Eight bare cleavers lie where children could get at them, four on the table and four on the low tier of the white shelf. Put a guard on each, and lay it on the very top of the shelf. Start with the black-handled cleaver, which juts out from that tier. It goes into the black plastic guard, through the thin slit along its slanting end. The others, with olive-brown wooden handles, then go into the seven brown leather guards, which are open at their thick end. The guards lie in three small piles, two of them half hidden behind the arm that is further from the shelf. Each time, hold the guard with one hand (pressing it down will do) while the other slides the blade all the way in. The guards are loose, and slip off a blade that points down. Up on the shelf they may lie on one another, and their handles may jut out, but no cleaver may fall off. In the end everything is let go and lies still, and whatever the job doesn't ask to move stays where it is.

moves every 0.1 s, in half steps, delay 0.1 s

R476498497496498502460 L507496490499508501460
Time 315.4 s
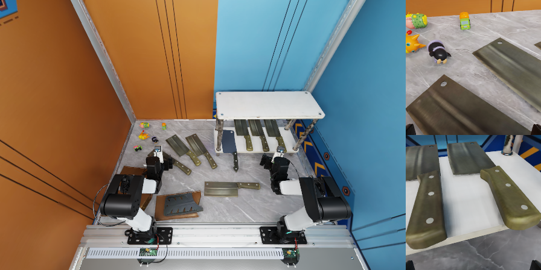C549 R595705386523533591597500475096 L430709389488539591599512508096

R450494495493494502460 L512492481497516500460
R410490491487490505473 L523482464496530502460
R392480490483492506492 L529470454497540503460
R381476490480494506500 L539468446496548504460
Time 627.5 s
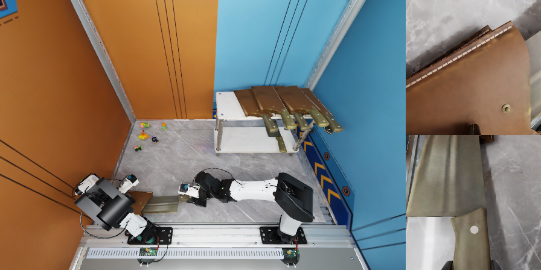C549 R472709326427568501503502600032 L407717322542590512579471445000

R472502512503506503490 L511540480489506500500
R472502512503506503490 L511540480489506500500
R472502512503506503490 L511540480489506500500
R474502514503506503490 L511540480489506500500
R472502512503506503490 L511540480487506502500
R475502512503506503490 L511540480487506502500
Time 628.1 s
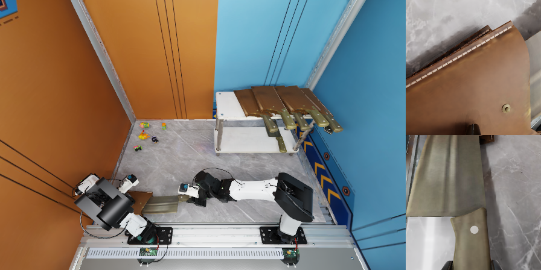C549 R472709326427568501503502600032 L407717322542590512579471445000

R475504512504506504490 L511540480489506500500
R475504512504506504490 L511540480489506500500
R494502503500500503490 L511540480489506500500
R517502494497496500490 L511540480489506500500
R521502492 L511540480489506500500
R524502489 L511540480489506500500
R522500488 L511540480489506500500
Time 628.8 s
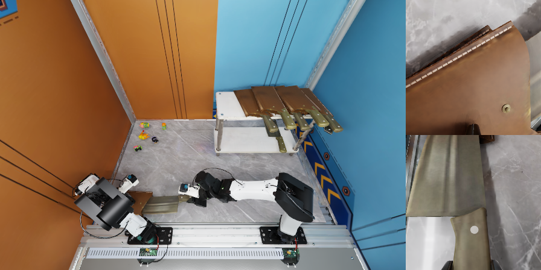C549 R473709325427568500503502600032 L407717322542590512579471445000

R519498491 L511540480489506500500
R515496492497498500490 L511540480489506500500
R514492494 L511540480489506500500
R513494495 L511540480489506500500
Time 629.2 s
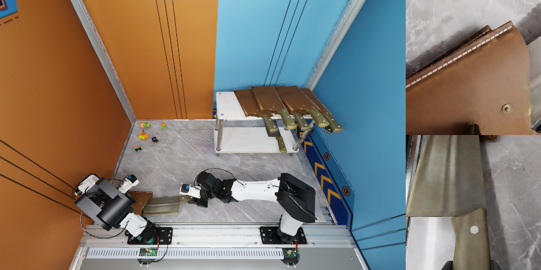C549 R474709325427568500502503600032 L407717322542590512579471445000

R510494495 L511540480489506500500
R510494495 L511540480487506502500
R510494495 L509540478487506502500
R510494495 L511540480489506500500
R510494495 L511540480489506500500
R510494495 L511540480489506500500
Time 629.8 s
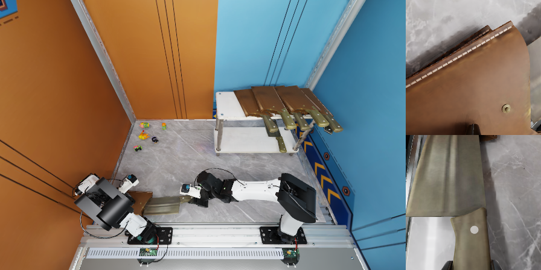C549 R475708325427568499502503600032 L407717322542590512579471445000

R508496497 L511540480489506500500
R503496497 L511540480489506500500
L511540480489506500500
L511540480489506500500
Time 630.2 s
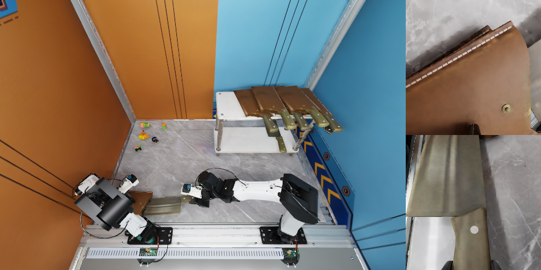C549 R476708324427569499502504600032 L407717322542590512579471445000

L511540480489506500500
R511496500 L511540480489506500500
R524494498 L511540480489506500500
R535494497 L511540480489506500500
R538494497502500504490 L511540480487506502500
R534496490504506507490 L511540480487506502500
